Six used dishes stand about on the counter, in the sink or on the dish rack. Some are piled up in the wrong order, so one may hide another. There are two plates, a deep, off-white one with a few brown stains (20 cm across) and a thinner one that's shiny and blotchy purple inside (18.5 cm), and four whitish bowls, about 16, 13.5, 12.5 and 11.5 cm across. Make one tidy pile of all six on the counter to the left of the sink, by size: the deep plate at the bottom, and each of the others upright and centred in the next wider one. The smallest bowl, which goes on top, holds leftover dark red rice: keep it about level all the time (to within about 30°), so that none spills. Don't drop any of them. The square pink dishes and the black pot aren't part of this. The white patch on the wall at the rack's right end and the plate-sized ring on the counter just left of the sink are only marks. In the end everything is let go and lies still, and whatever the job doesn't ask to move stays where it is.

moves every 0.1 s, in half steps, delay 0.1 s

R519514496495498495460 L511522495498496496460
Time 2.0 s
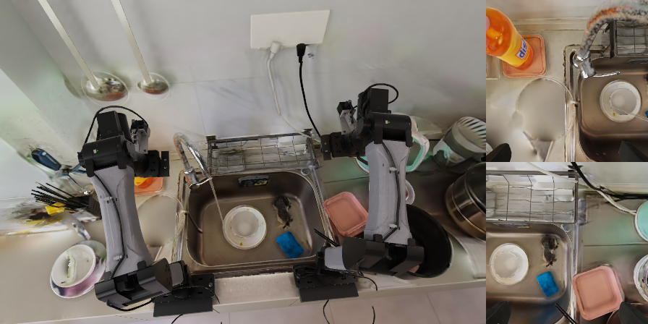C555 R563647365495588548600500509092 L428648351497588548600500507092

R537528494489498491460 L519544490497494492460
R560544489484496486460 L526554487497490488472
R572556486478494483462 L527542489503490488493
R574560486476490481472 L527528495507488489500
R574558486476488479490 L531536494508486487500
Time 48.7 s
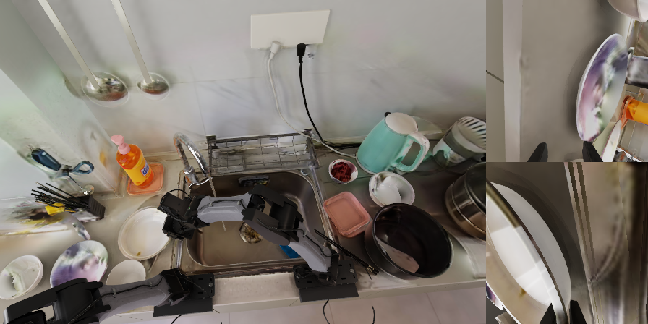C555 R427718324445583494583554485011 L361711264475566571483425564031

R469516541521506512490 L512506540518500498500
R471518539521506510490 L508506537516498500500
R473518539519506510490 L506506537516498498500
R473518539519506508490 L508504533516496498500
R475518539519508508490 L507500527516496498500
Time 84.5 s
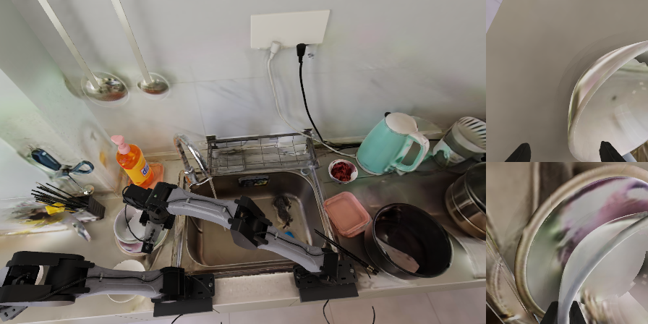C555 R416708330465593504407464512011 L325711280482593531436465568060

R511506493 L463518490490500515500
R513504491 L465512488490500515500
R513504491501500494490 L467504488490500515500
R515504492501500492490 L469500486490498515500
R515504492501500492490 L469500486490498515500
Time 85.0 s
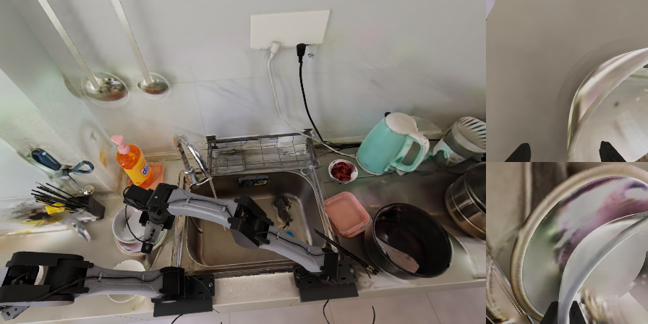C555 R415709330463593505408462512011 L325713280482593531436465568060

R515502492501500492490 L469500486490500513500
R515504492501502492490 L467498486490500515500
R515504492501502492490 L467496486490500515500
R515502492501500492490 L467496486490500515500
R515502492501500492490 L467496486490500515500
R515502492501502492490 L467496486490500515500
R515502492501500492490 L467496486490500515500
R515502492501500492490 L471496489490500513500
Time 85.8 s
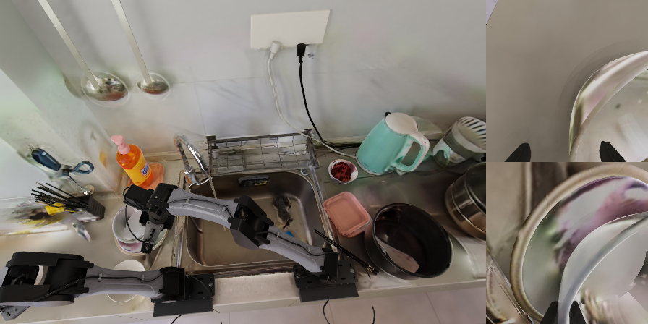C555 R415709330463593505408462512011 L324714280482594530436466569060

R515502492501500492490 L475496491493500511500
R515502492501502492490 L482496496497500508500
R515502492501500492490 L486496496497500506500
R515502492501500492490 L488496497
R515502492501500492490 L488496497
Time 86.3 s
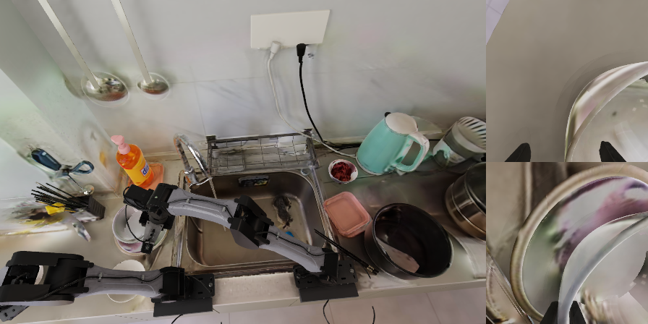C555 R415709330463593505408462512011 L322714279479594527437465570060

R515502492501502492490 L488496497
R515502492501502492490 L488496497
R515504492501500492490 L488496497
R515502494501500492490 L488494499
R515502494501502492490 L490494499
R515502494501502492490 L492494499
R515502494501502492490 L492494499
R515502494501502492490 L492494499
R515502494501502492490 L492494499
R515502494499500494490 L494494499
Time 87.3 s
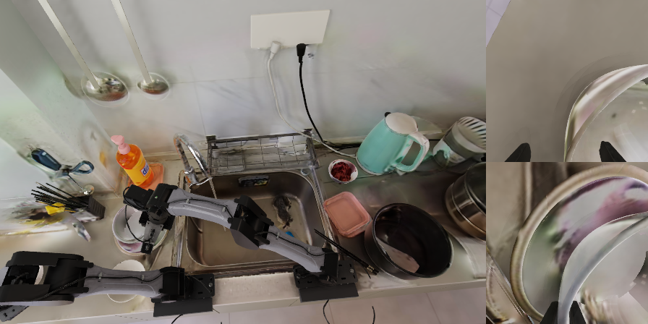C555 R415709330463593505408462512011 L322714279478594527437465570060

R515504494499500494490 L494494499
R513504495499500494490 L494494499
R513504495499500494490 L494494499
R513504495499500494490 L494494499
R511502495 L494494499
R511502495 L494494499
R511502495 L496494500
R511502495 L496494500
R510502497 L496494500
R510502497 L496494500
R511502495 L496496500
R511502495 L496494500
R510502497 L496496500
R513500493 L496496500
R516498488 L496496500
R515498490 L496496500
R515498490 L496496500
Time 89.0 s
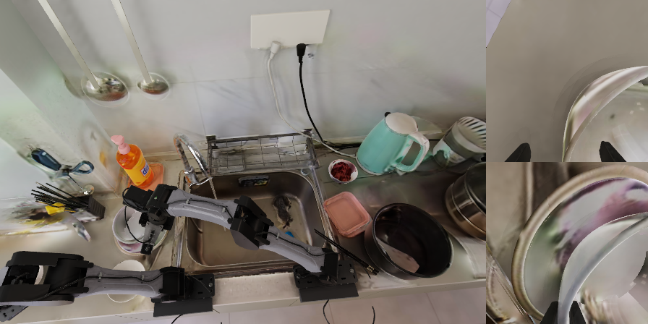C555 R415709330464593506408463512011 L321714279477594527438465570060

R513500491498500496520 L498498500500500502460
R513500493498500496520 L498498500500500502460
R513500495498500496516 L500498500500500500460
R512502497 L500498500500500500479
R514504500 L502498500500500500492
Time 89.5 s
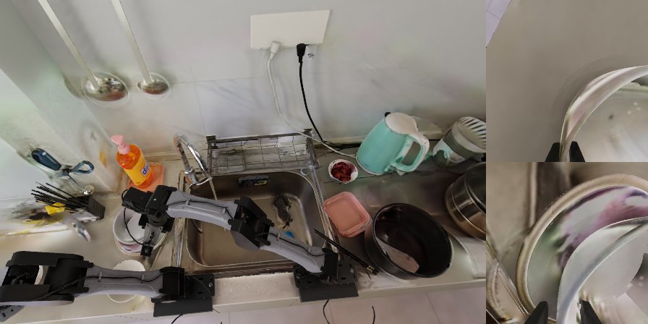C555 R415708329464593506408463511029 L321713279476593527438464570009

R514502500 L504500500500500500492
R514502500 L502500500500500500492
R522480499 L504480500
R529458497 L504462500
R548424500498508496516 L506430501
R566398500498514498516 L510400503
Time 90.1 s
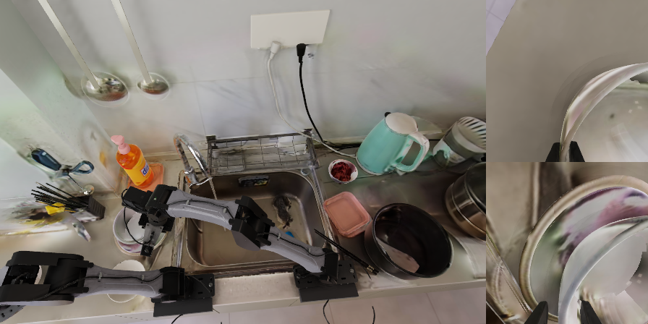C555 R417706328464593506407464511033 L320712278477594526438465570009

R572408504498518500509 L531392510504512502492
R576438507496522498500 L556394517504522500492
R569476510496524496500 L576392521504530502492
R549512512497520492500 L562396519503526506492
R554516520496526496500 L568396524505530511492
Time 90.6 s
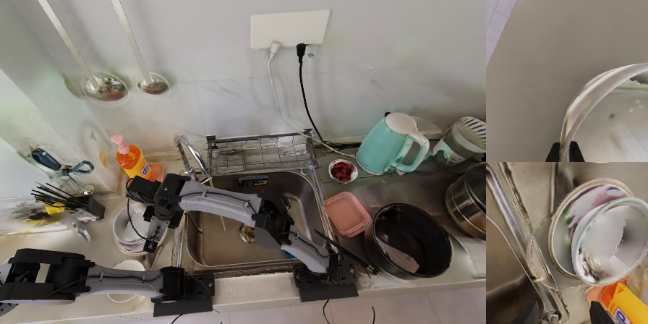C555 R428688326463593508409462519045 L325702279481595526442468575009

R563504525498534502500 L579408529507536511492
R583494528499542506500 L596422537507542509492
R582478538500546514500 L606428542509546509492
R580480543502548516500 L605430548511550511492
R578492543500550514500 L603434552511552513492
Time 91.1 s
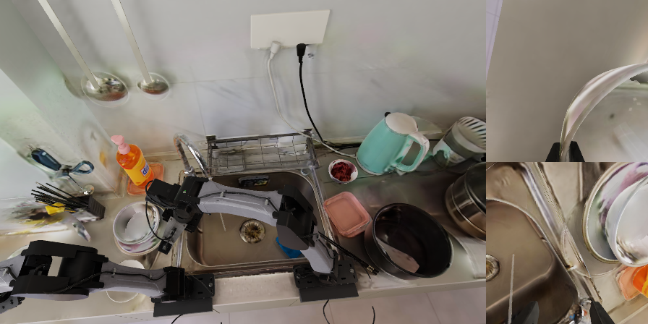C555 R444687326466593512413464535045 L337693281483595527458468585009

R578506541499550512500 L600438558512552516492
R580512539499548510500 L602444560513552514492
R582512542497548512500 L599448566513552514492
R584508542497548512500 L599452570513552514492
R584508542497546512500 L596456576513550514492
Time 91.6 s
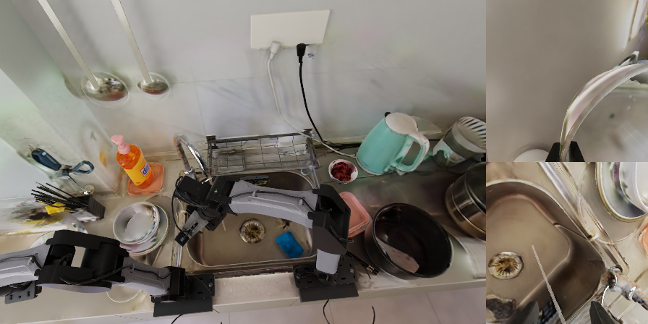C555 R461686329465592519428461557045 L352687289487594531486467593009

R584508542497546510500 L596458578513550514492
R586512540497544510500 L584460572513546512492
R588516540495544509500 L577464565515540512492
R588516538495544509500 L570468558515536510492
R588516540495542507500 L570474558513534508492
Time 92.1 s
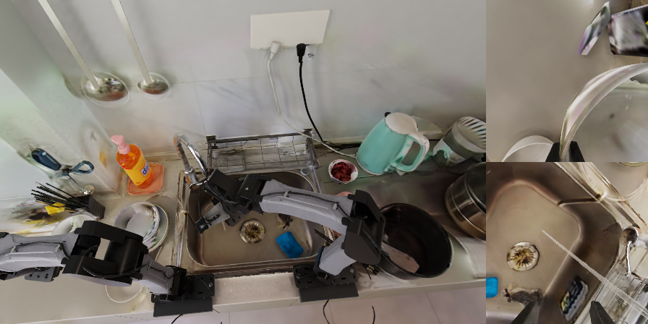C555 R478685334465590526447459574045 L365684300490593534514467593009

R586516538493542509500 L568472560513536508492
R588518536493540507500 L568474560513536506492
R589520534493540507500 L568478558513536506492
R589520532491538507500 L570482556512536503492
R589524528491538507500 L570484554512536501492
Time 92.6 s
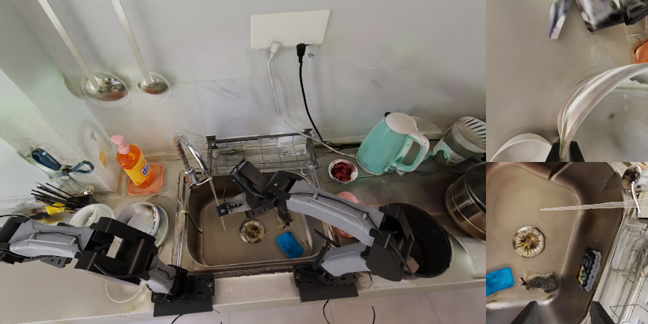C555 R495685342468589533470457585045 L373684310494593536534468588009

R590526525489538509500 L567490550510536499492
R590528521487536509500 L565500544506536497492
R588526520487534509500 L566506540505534495492
R588528518487534507500 L559516531503530494492
R587530512487532507500 L548526520499524492492
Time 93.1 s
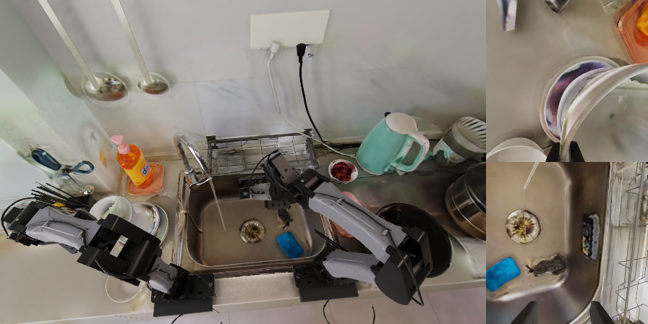C555 R513684349472587540495457590045 L381686319503594535553469579009

R585532510485532506500 L539534513497518492492
R585530510487530507500 L542536503496512483492
R585530510487530507500 L547540495495508477492
R582532507487528507500 L552540488493506473492
R582532507489526507500 L543524491496504479492
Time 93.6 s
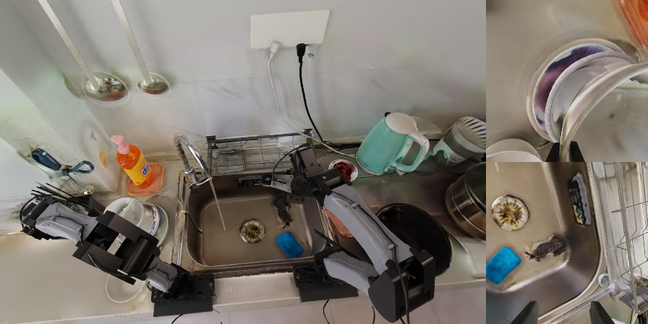C555 R531685355478587545522459589045 L386693321512595530557468576009

R579532509489526507500 L537510494500504484492
R577530509489524507500 L530502498501504488492
R575530511491524509500 L530500498503504488492
R577532511491524509500 L530500498503504488492
R573534513491524511500 L530498498503504488492
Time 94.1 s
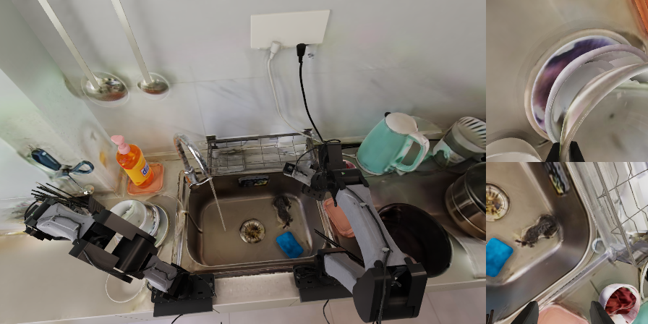C555 R549685359486587548543461581045 L387695320515595528556468576009

R572536518491524511500 L530498498503504488492
R574534525495526511500 L530498498503502488492
R573528529499526512500 L530498498503502488492
R574526537503526510500 L530498498503502488492
R576526543505526511500 L530498498503502488492
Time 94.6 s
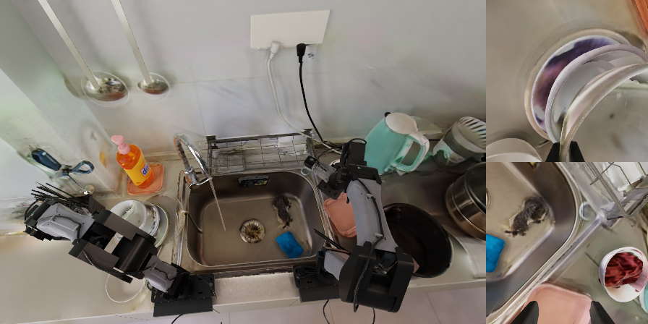C555 R565689361493588546563468571045 L387695320516595528556468576009

R577528547505526511500 L530498498503502488492
R570530552507524509500 L530498498503502488492
R558528553509522507500 L526496499503502490492
R541522547509516507500 L520494500503500492492
R529524542509512505500 L514492504504500496492
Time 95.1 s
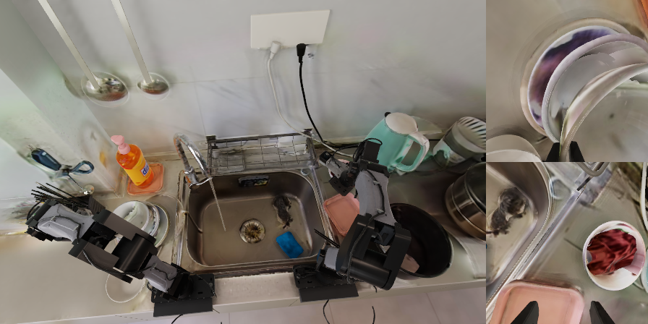C555 R578695367498589546574471560045 L389696319519594527556467576009

R520526537507508505500 L514492504
R514530534507506505500 L514492504
R511532527505506505500 L512492503
R509534523503504506500 L512492503
R506538517501504506500 L512492503
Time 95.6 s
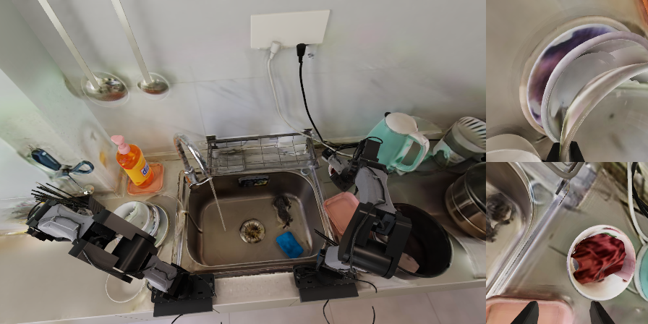C555 R581698372499587549576469557045 L389696319519594527556467576009

R503542512499502506500 L509492505
R501542510499502506500 L509490505
R501542508497502506500 L509490505
R500540502497502508500 L509490505
R500538498497502508500 L509490505
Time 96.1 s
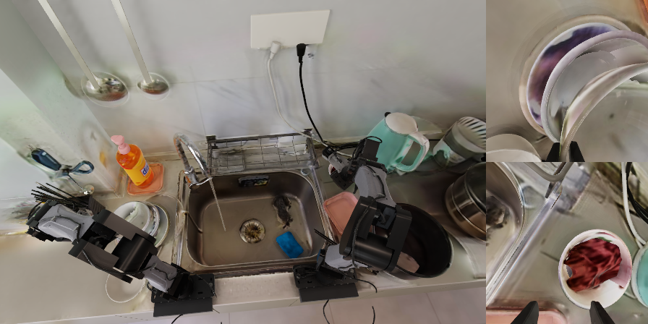C555 R582700375500586550577468555045 L390697319519594527556467576009

R498532496497502506500 L509490505
R496534496495502505500 L509490505
R496532496495502507500 L510490503
R499532494495502507500 L508492503
R499532494495502505500 L506492501
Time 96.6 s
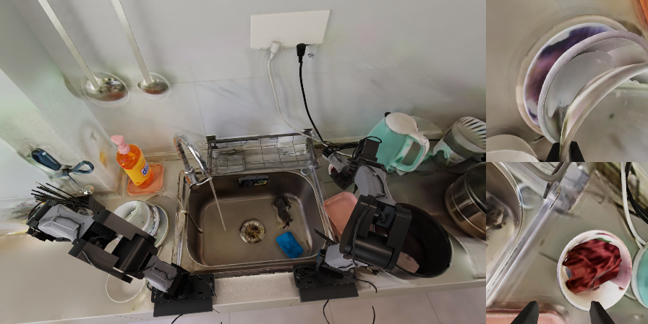C555 R582700376500586551577468555045 L390696320520594528555465576009

R497532494495502505500 L504492500
R497532494495502505500 L504492500
R499532494495502505500 L504492500
R499532494495502505500 L504492500
R499532494495502505500 L502494500
R499532494495502505500 L502496500
R499532494495502505500
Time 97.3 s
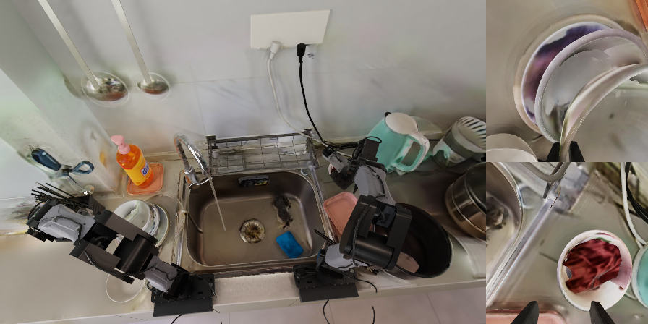C555 R582700376500586551577468555045 L391696320520594529555465575009

R499532494495500505500
R497528494495500505500
R496518498
R498510502
R496510500
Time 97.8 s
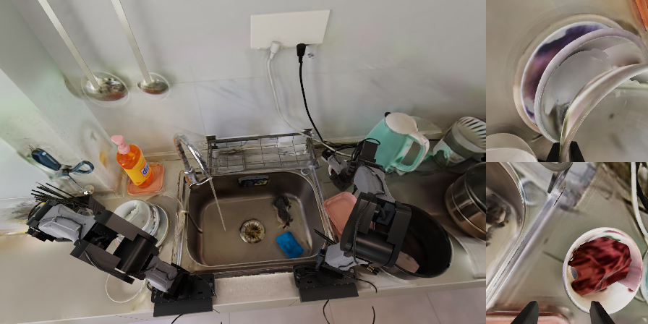C555 R582703375499587549578470555045 L391695320520594529555465575009

R496510500
R496510500
R496510498
R496510498
R496510498
R496510498
R496510498
R496508500
R498506500
hold
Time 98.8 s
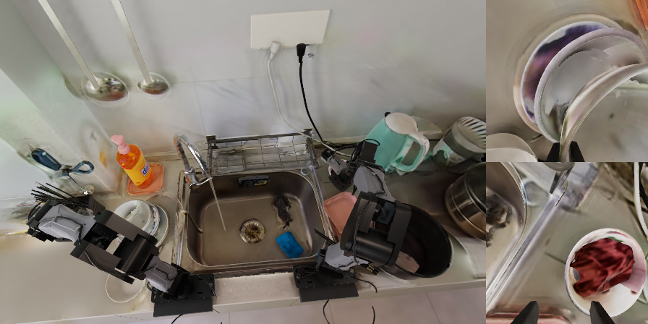C555 R581704375498587549578470556045 L391695320520594529555465575009

hold
hold
R501516508502500500500 L498510504500506500492
R502528516504500498500 L493520509502510502492
R501536522 L490528513502512502492
R501530526506500497500 L486534515502514502492
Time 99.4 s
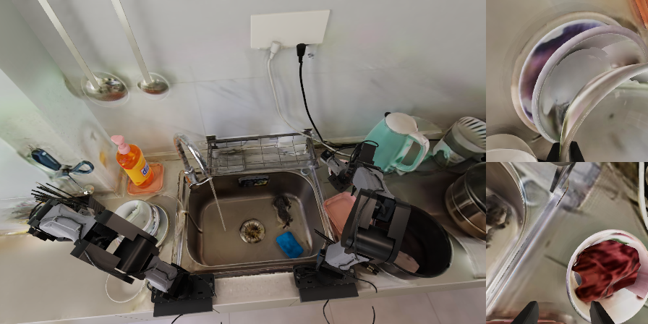C555 R581707376498587549578471556045 L392696320521593529558464574009

R504522531509502495500 L480538514502510502492
R502518530509500493500 L481544510
R501520530509500493500 L483548506
R503522529507500493500 L483548506
R503514523507502493500 L481540508
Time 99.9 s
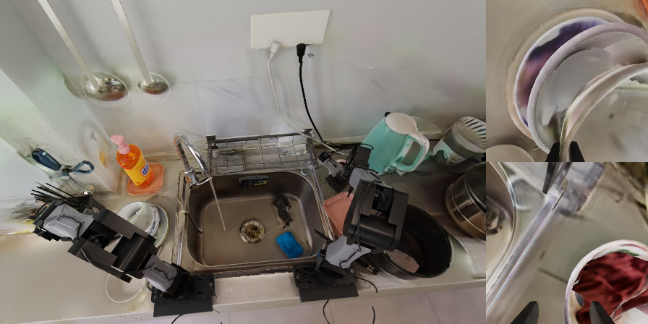C555 R581713380498586551578469555045 L392700321522593528561464570009

R506504517505502493500 L481530508
R507496511503502492500 L481522508500500502514
R507496507503502492500 L485520506500500502509
R505498505501502494500 L485520504500500500507
R505498505501502494500 L486522502
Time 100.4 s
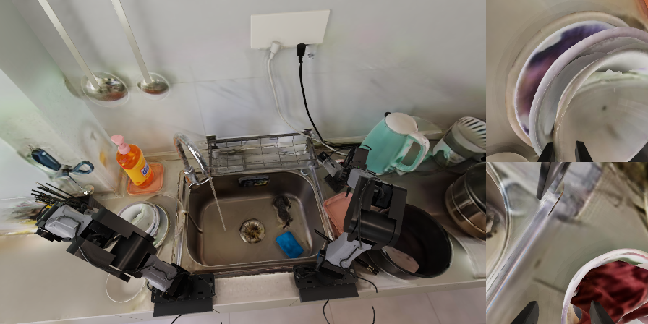C555 R581715382498585553578467554045 L391702321521593529562464570018

R504498502499502494500 L486522500
R504498502 L486522500
R504500502 L484504496
R506498503 L481488492
R506498503 L476464483
R504498502 L472442479496502500500
R504498502 L469440454494508499540
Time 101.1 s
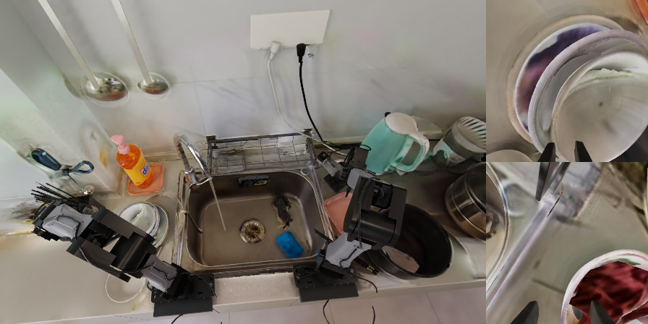C555 R581715382499585553578467554045 L390698322521593530563463568018

R506498503 L471448434492516497540
R506498503 L476470413491526495522
R506498503 L479486403487534492500
R506498503 L480504397485540492500
R506498503 L480512393485544494500
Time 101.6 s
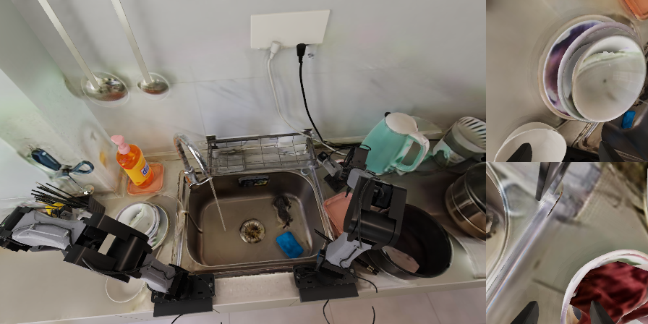C555 R581715382499585553578467554045 L384687311521593531570464562058

R504498502 L480520391485548494500
R504498502 L481524389485548494500
R502498502 L483534389485550494500
R502498502 L486540392485548494500
R502498502 L492536416485538494500
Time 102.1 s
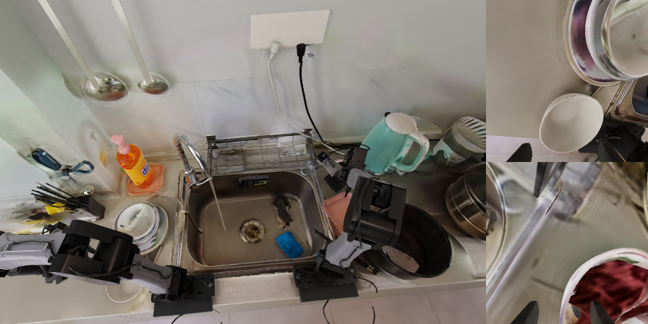C555 R582715382501585553577466554045 L381689294526594523583466544058

R502498502 L494542429487534494500
L497548439487528492500
R502498502 L497554439487524492500
L496552449487516492500
L496552461487512492500
